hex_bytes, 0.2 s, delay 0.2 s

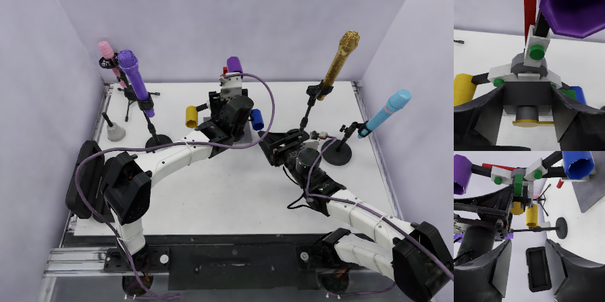R 104 709 466, -40 14 91, 14 99 -9, 46. L -6 689 591, -9 24 97, 99 -3 10, 60. Camera 948, -1 86 51, 100 1 0

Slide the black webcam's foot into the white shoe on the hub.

80080080080080080081380B802832800800800C9E
